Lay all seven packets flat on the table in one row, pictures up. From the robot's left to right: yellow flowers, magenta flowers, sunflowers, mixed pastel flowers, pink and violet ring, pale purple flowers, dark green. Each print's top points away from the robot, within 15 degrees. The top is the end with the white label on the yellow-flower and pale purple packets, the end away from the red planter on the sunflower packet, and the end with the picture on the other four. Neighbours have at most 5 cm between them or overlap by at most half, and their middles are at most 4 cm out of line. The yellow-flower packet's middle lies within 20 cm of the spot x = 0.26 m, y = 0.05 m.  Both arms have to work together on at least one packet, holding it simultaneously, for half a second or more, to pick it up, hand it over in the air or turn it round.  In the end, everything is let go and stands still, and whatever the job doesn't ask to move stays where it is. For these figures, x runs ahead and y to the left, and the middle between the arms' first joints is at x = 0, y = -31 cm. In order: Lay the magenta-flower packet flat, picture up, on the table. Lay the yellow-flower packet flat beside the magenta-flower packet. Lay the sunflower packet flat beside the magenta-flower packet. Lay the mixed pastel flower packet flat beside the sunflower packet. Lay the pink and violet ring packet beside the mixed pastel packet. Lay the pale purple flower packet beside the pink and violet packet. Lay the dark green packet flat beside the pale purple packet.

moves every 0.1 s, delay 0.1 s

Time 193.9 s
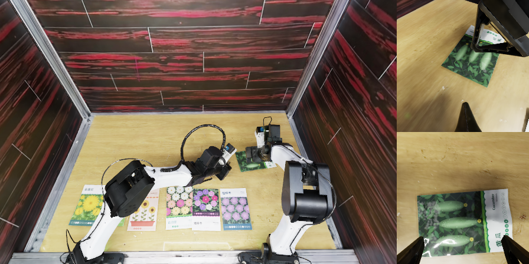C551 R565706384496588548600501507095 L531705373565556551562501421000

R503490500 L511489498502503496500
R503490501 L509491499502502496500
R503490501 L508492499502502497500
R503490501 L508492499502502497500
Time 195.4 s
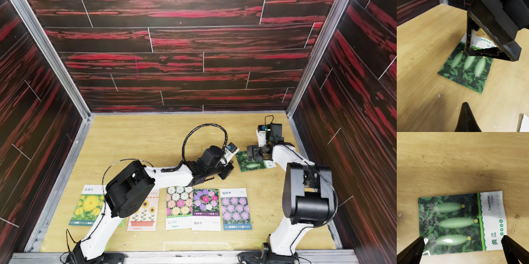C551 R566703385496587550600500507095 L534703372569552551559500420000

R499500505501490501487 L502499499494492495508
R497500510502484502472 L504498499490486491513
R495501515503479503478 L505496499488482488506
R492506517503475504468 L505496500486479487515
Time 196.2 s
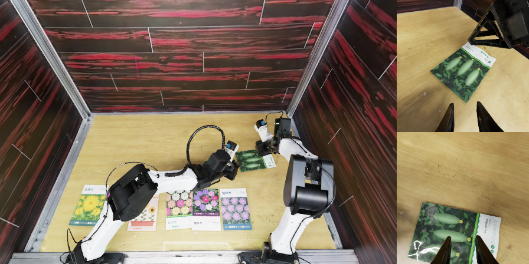C551 R566701394478582552592499540020 L539700370565549558575472440034

R487511510501471505480 L499501502485475484510
R487511510501470505495 L498500502485476484515
R487512508501470506500 L498501503486476484510
R487521503499476506500 L498501503486476483515
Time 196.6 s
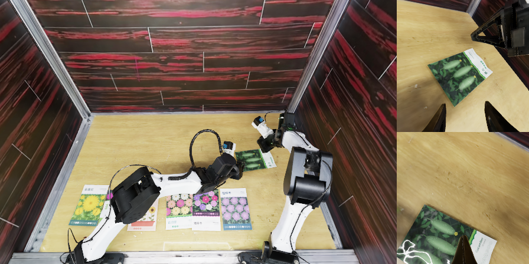C551 R565700400464580548578497562000 L541698369560547565579453461053

R488529497498482506500 L498501502486476483510
R488534492496488505500 L497502501486476483515
R489532493496493505500 L497501501487476483510
R492525494497496505500 L496501502487477482515
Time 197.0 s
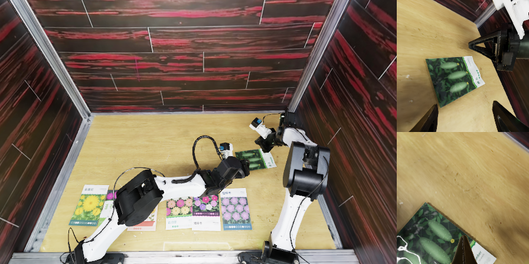C551 R564705401458579544569497572000 L543696369555544571574435483072

R492520495497497505500 L496501502488477482510
R492519493496497505500 L495501502488477482515
R492519493496498505500 L496500501488477482510
R492520493495498505500 L496501501489478482508
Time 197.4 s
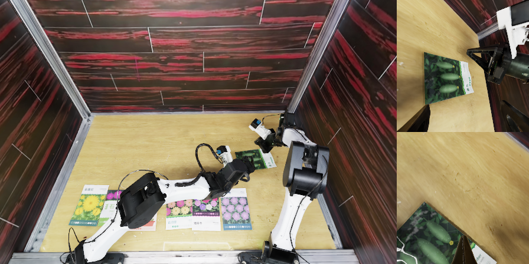C551 R564705401457579544568496573000 L545694368550541576560420503091

R493520493495498505500 L496502501489478481500
R492520492495498506500 L495505501490478481500
R492519492495498506500 L494508501490478481500
R493519492495499505500 L495509500491478481500
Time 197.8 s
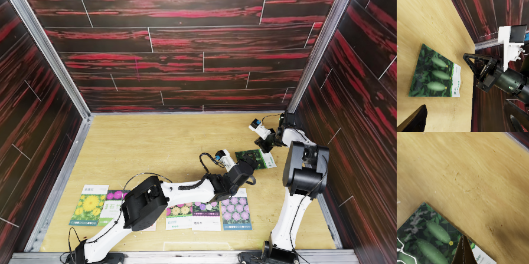C551 R564705401457579544568496573000 L547692368545538581540410520094

R493519492495499505500 L495509500491479480500
R493519492495499505500 L493513501493483485500
R493519492495499505500 L491517502495487490500
R493519492495499505500 L491518503497490495500
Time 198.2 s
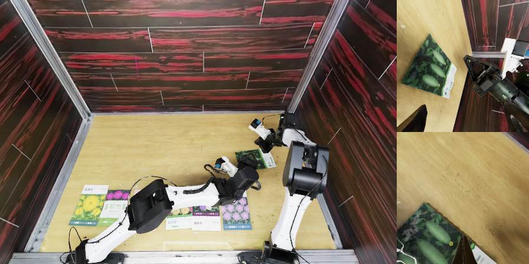C551 R564705402457579545568496573000 L548694367540536584520407530094

R493519492495499505500 L492516503498492497500
R494517493495499505500 L493514502499493498500
R495511495497499503500 L494512502499495499500
R497504498 L494512501500496500500
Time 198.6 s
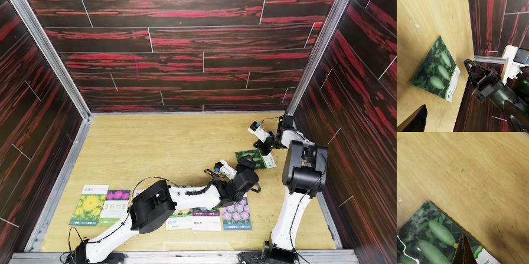C551 R562710400454579541568501574000 L548698367538536585516407532094

R498500499 L494513501500496500500
L494512501500496501500
L493512501499496502500
L492510501499497503500
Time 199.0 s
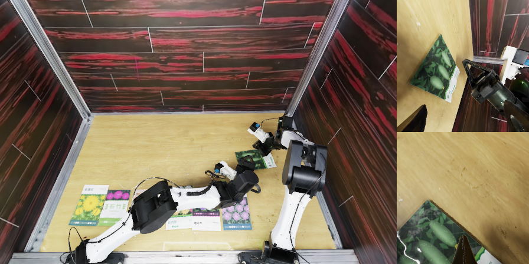C551 R562710400454579541567501574000 L548699367538535586514406532094

L493508501500497502500
L493508501500497502500
L493508501500497503500
L492509500499497503500
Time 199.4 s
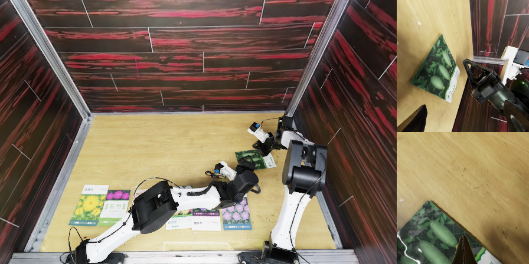C551 R562710400453578541567502574000 L548699368538535586513406532094

L492509500499497503500
L492509501499497503500
L492509500499497503500
L492509500499497503500
L492509500499497503500
L492509500499497503500
R505495499504498498514 L492506502502500507495
R509491498509497496509 L493503503504504511495
R516485497515495493518 L495499504508509516487
R522476498522493490511 L497493506510513518489
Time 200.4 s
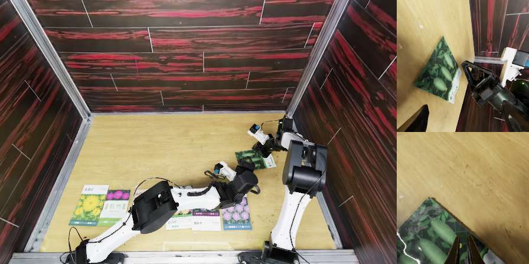C551 R563712398453578541566501575013 L547701367537535586519407530087

R524467502527491487520 L500486506512516519485
R524465504529490485514 L500479509513517518490
R522468502529490484520 L500474512515518517485
R521471500529490483513 L501469511515519517490
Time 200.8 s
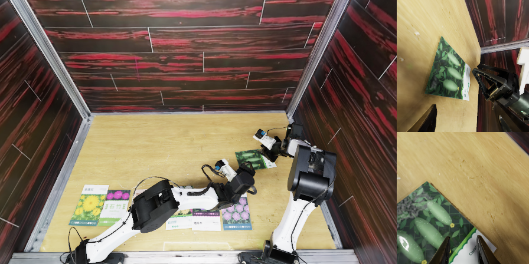C551 R570707394458573554559477577040 L547705368544537582544412516065

R520472498528491482519 L502467510516519516485
R520470498528491481513 L503467509516519516490
R519468498528492479520 L503471508516520516485
R519468497528492478513 L503475508515520517490
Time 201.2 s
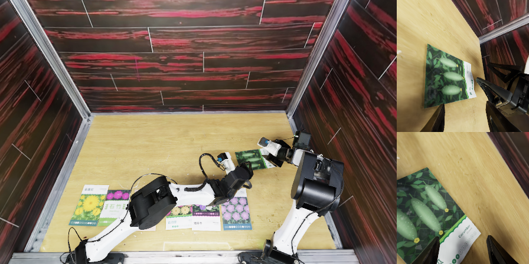C551 R574705390463567564550456575062 L548703370551536578559419499049

R518469495527492478519 L502478508515520517485
R518470493526493477513 L501480508516520517490
R517471491526493476518 L501482507516520517485
R515471490525494475512 L502484507516520517490
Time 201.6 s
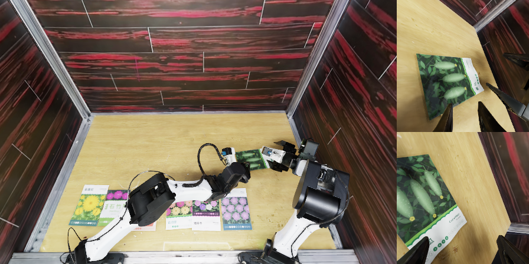C551 R579701385469558575535434566086 L549704372558538572571432479030

R514474490525494475506 L502486507516520517485
R513476489524495474500 L502488507515520517490
R513480488524495473500 L502489507515520517488
R512481487523496473500 L502490508515520518493
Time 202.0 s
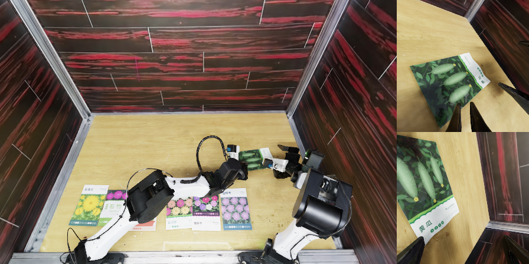C551 R581699377476549584515416553095 L549706373565540565575451455008

R510487492520497477500 L503489508515520518492
R509493497517498481500 L503491508515520518500
R508497503513498486500 L502495508514520519500
R508503505509499490500 L501500507514519520500
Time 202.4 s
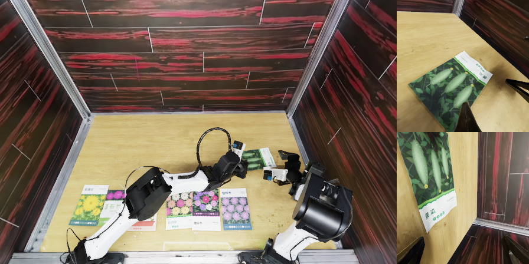C551 R582700373480541589500409541095 L550703375569543558572471436000

R507500506507500493500 L500504507513519521500
R506495505506501494500 L499508506513519522500
R505492504505501495500 L498514504510516518500
R505493504504501496500 L497517503506512513500
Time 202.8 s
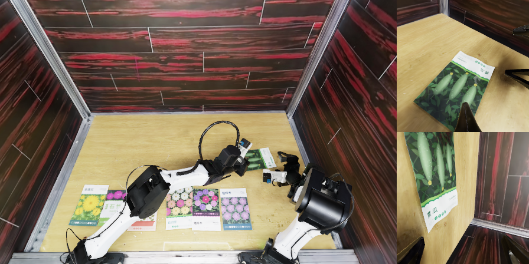C551 R583702374481538590496408538095 L551702377570548553563492423000

R505494503503501497500 L497519502504508509500
R504495503502501498500 L498515503502506506500
R504496502502501498500 L498510504502504504500
R505496502502502498500 L499505505501503501500
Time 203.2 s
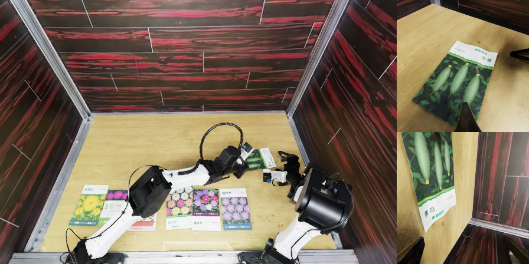C551 R583701374481538591495407537095 L550709376569552549559499419000

R504496502502502498500 L499503506
R504496502502502498500 L499504506
R505496502502502498500 L499502507
R505496503502502498500 L499499507
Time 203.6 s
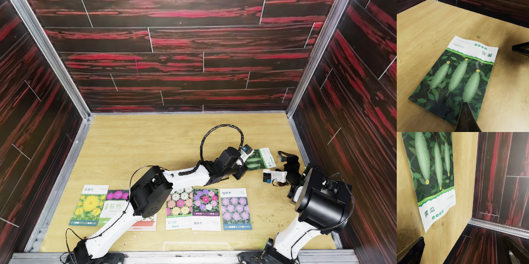C551 R583701374481537591495407537095 L550711375569554548558500418000

R505496503502502498500 L500496507
R505496503502502498500 L500495507
R505496502 L500495507
R505497502 L500495507
R505497502 L500495507
R505497502 L500495507
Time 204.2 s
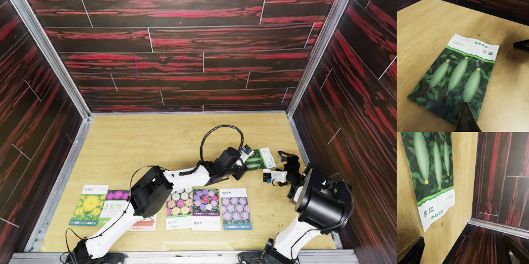C551 R583701374481537591495407537095 L550712376569554548557499418000

R504497502 L500495506
R504497502 L501495504
R505497502 L502496502
R505497502 L502496500
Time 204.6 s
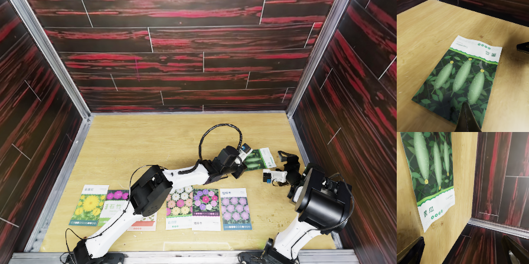C551 R583701374481537591495407537095 L549711377570553548557499418000

R505497502 L502497499
R505497502 L501498499
R505497502 L501498499
R504498502 L501498499
R504498502
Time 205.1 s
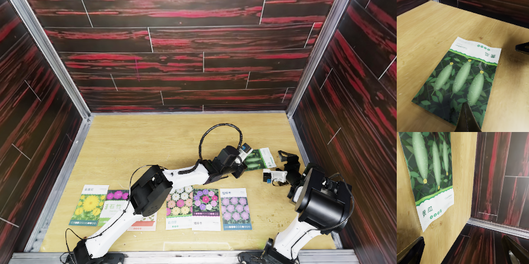C551 R583700374481536591494407536095 L550711377570552548557499418000

R504499501
R503501501
R503500501
R503500501
R503501501
R503501501
R503501501
R503501501
R503501501
R503501500
R503501500
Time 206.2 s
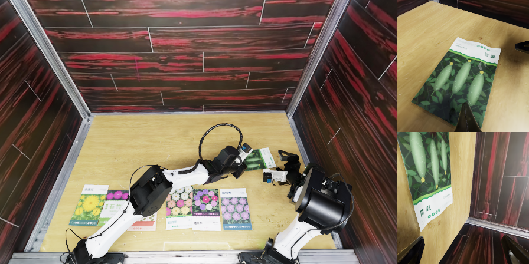C551 R583700374482536592494407535095 L550711377570552548557499418000

R502500500
hold
R497503500 L495501501
R491505500 L490503501
R493507501 L491510502
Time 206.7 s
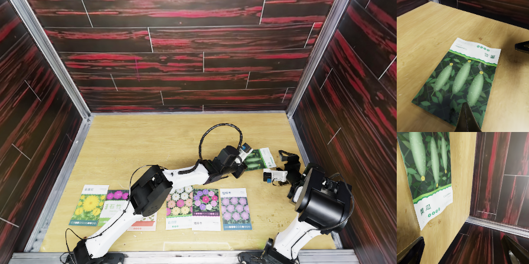C551 R583701374483536592494407535095 L550712377571552548557499418000

R495507503 L493513505
R499508505 L497510507
R499510505 L498517506
R498512506 L495525502
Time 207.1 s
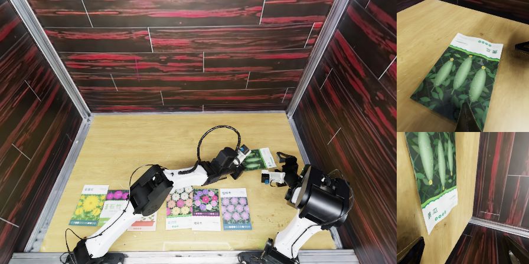C551 R582705374483537591494407537095 L549713378571551549557499418000

R498511506 L492533499
R498510507 L490532498
R499509507 L490529498
R498509507 L492523500
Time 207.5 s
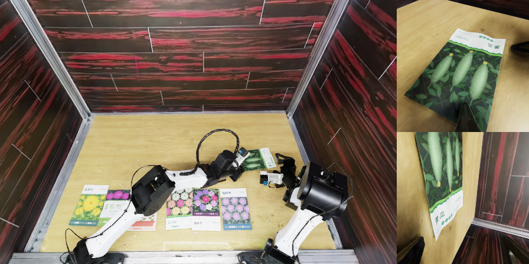C551 R582708376483535592493406534095 L548718377572550549556499417000

R498509507 L492521500499499503500
R495507516496501502500 L492520500498499503500
R493505525495501502500 L492520500498499504500
R492503533495502502500 L492520500498499504500
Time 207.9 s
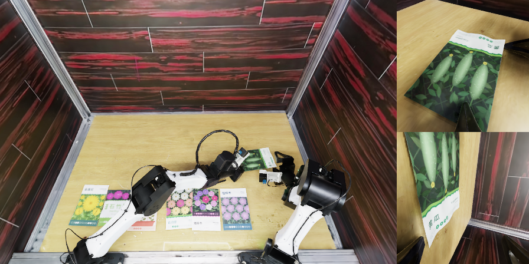C551 R581707380483533593492406532095 L549717377572549549556500417000

R493502535496502502500 L492520500497499504500
R497500523496503502500 L494515501497499504500
R500498511497503502500 L495511502497499504500
R502499502497502502460 L496510502497499504500
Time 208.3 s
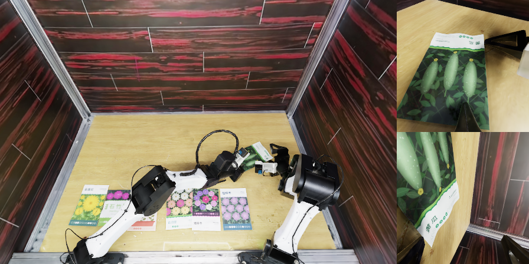C551 R579708388483536592492407535095 L549717377572549549556500417000

R501497502498501502460 L496509503497499504500
R501495503500501501460 L497499503498499503500
R501493504501501500460 L497490503498499503500
R501492504501501500460 L495477501498499503500
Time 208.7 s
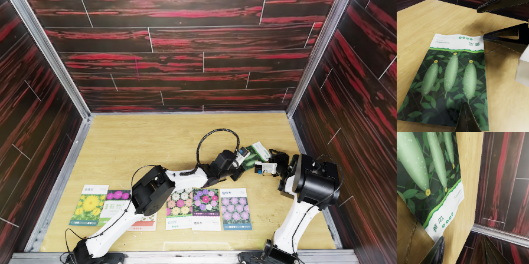C551 R579709388483538591494407537027 L549717378572550549556500417000

R501492504501501500473 L494462500498499502500
R501492504501501500491 L494462500
R501491504 L482459502500496501514
R501491504 L468465502500493501510
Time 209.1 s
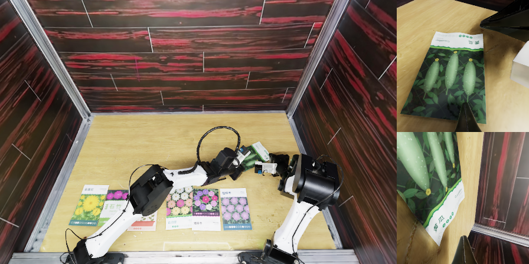C551 R579709388484538591494408538000 L548711377570552548556500417002

R500491504 L454476502498491504506
R501491504 L460484504498491503500
R501481504 L460484507498490502509
R500471504 L457485505498489502510
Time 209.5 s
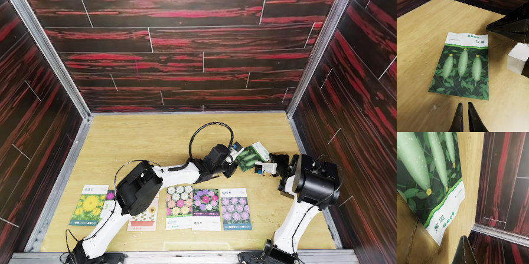C551 R579709388484539591494408538000 L537707377565556551561501421013

R501462505 L451484503497489503506
R501466505 L461480505499490501500
R500472504501504500500 L461478506499490501510
R499477502499509501500 L457482504498489502510
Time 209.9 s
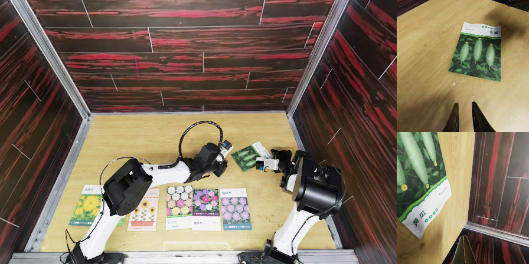C551 R580701388485536592494407536000 L526705377560559554566501425020

R499474502499512502500 L450487501497489503505
R499477501499511502500 L458489502497490503500
R501482499498513502500 L457489502497490503510
R502487497497516502500 L455490500496489503510
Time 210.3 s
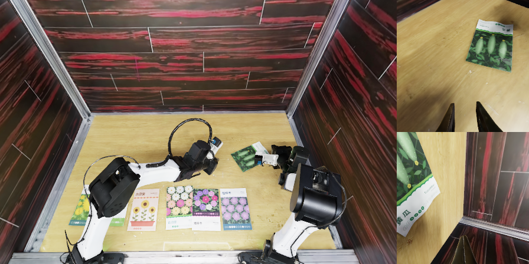C551 R579693389493536593497407536000 L514701378555561558572501431032

R500486497497518502500 L447492498495488504506
R502487497498515502500 L456492499496490504500
R504486495499516502500 L456491500496490503510
R505487493498518502500 L454492498495490504510
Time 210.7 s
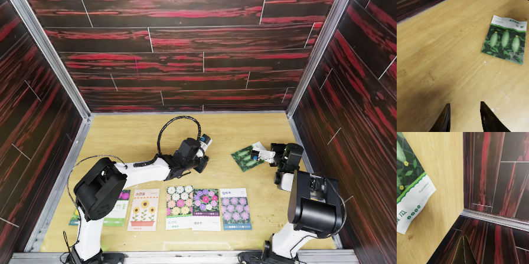C551 R578690389505539592503408539000 L502698378549563560577501436042

R502484493498519502500 L446495496494489505505
R502485494499516501500 L455495497495490504500
R504487492499517501500 L455495496495490504510
R505487491499518501500 L454496495495490504510
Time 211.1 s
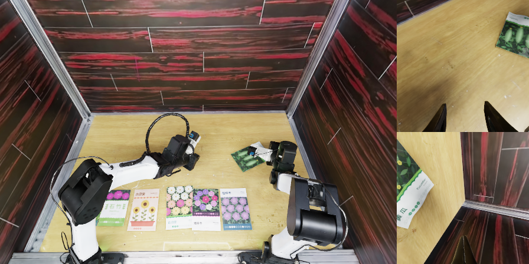C551 R578688387518541589510409540000 L490695379543566562582501442051

R503484489500520501500 L447497494494489505506
R503483491501516501500 L455497495495490504500
R504484489501517501500 L455496495494490504510
R505486487501519501500 L454498492494490504510
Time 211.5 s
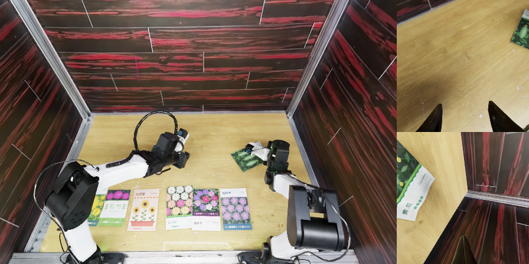C551 R577687385530544585516410541000 L479692379536568563586501449061

R502484485501520501500 L446498491492489504505
R503484488502517500500 L455499491493491503500
R504484485502518500500 L457498492493491503510
R504484483503519500500 L456500490493492503510
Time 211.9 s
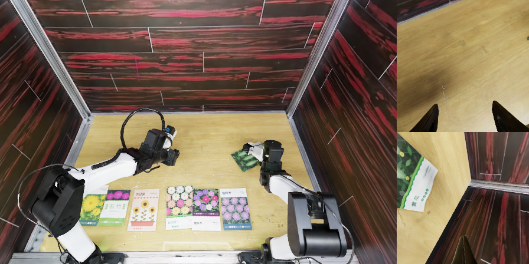C551 R576687380542546578522411540000 L466690380529571564590502457071

R501483480503520500500 L449501488492491504506
R502483484504517500500 L458501489493492503500
R503486480503518500500 L459500488493493503510
R502487477503519501500 L458501488492493503510
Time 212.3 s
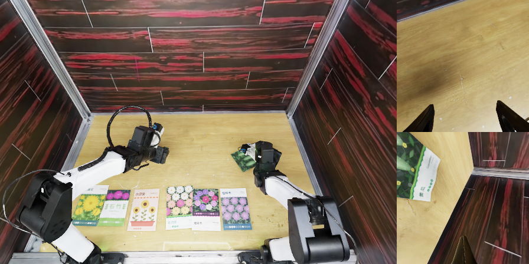C551 R575687375552547572526412539000 L455688380524573564593501464078

R499488473503520501500 L450501487491492503505
R501486478504517500500 L459501487492493503500
R502489475504518500500 L461501486492494503509
R502491472504518500500 L461501485491494503509
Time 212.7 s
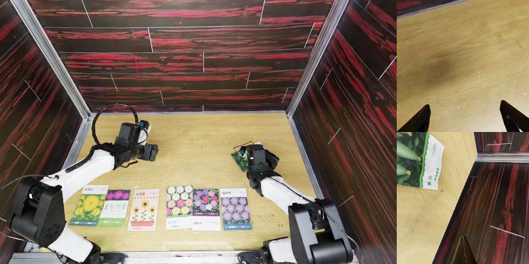C551 R574688368562548562533412535000 L441686380517576562596501473089

R499492470504519500500 L456499486491493502505
R500490475504516499500 L462497488493494502500
R502490478504514499500 L469494489494495501500
R503491481504512498500 L475493490495497501500
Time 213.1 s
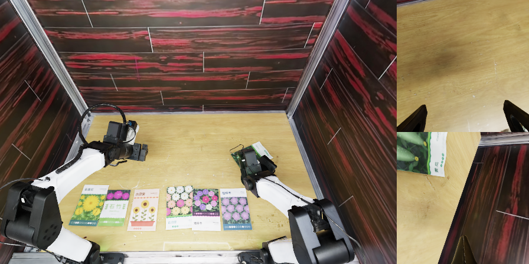C551 R573689360569549554538413531000 L429687379511580558598501480094

R502491484503510498500 L476492492496496501500
R501490487503509498500 L478490492497497501500
R501490490503508498500 L483490492497497500500
R501491491503507498500 L486491493498498500500
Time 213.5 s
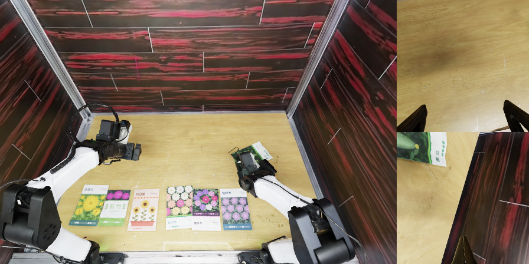C551 R572689356572549549541413527000 L423686378509582556599501484094

R502492492502505497500 L487492493
R501491494502505497500 L488492493498498500500
R501491495502504497500 L488492493498498500500
R500491495502504497500 L488492493498498500500
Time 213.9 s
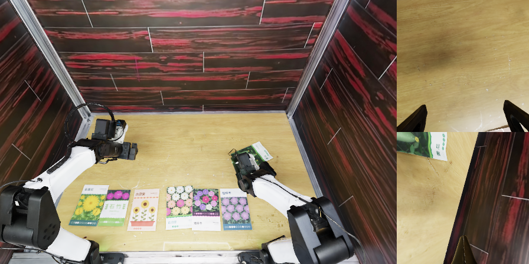C551 R572690354574549546542413526000 L420685378508583556599501485094

R501490496502503497500 L491492494
R501489498502503497500 L493492494
R501489500503502497500 L496492494
R501488501503502497500 L497493494
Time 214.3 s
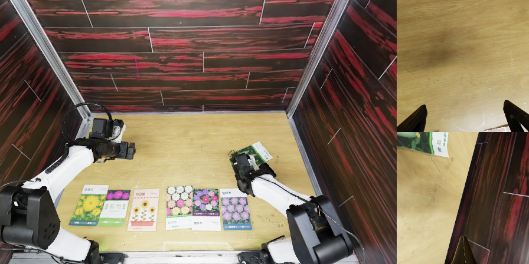C551 R572691353575550544543413525000 L418685378507583555599500486094

R501489501502501496500 L497493494
R501489501502501496500 L497493494
R500489501502501496500 L497493494
R500489501502501497500 L497493494
R500489501502501497500 L497493494
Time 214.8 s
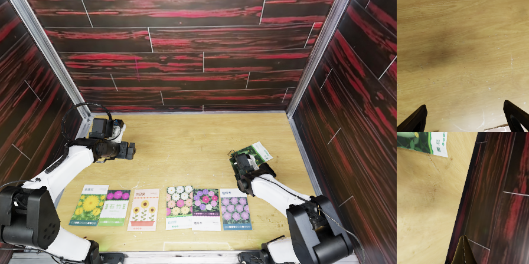C551 R572691353575549544543413525000 L418685378507583555599500486094

R501488501502501497500 L497494495
R501488502502501497500 L497496497
R501488502502501497500 L498499499
R500488502502501497500
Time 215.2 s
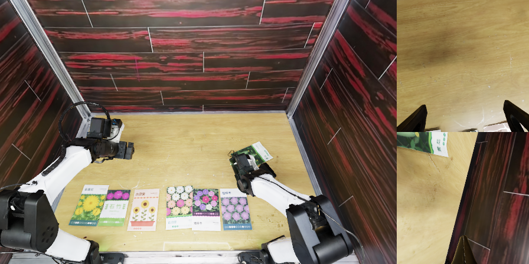C551 R572690353575549544543413525000 L417683377507583555599500486094

R501489501502501497500
R501489501502501497500
R501489501502501497500
R501491509502502501500 L515503499499498496500
R502494516503504506500 L530504498498497491500
R502496523503505511500 L543505498498496488500
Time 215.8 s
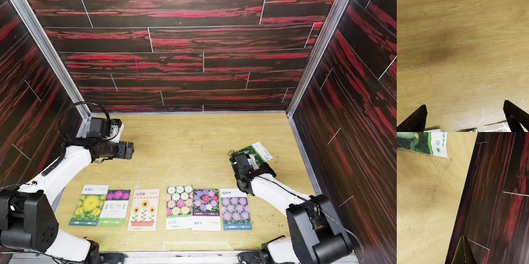C551 R572690354575550544544414524000 L419683377508583555599498488094

R501499525503506514500 L550506498498496485500
R499501526503505515500 L550508499497494484500
R498500518502503512500 L535508502498494488500
R498501517501503512500 L535510502498493488500
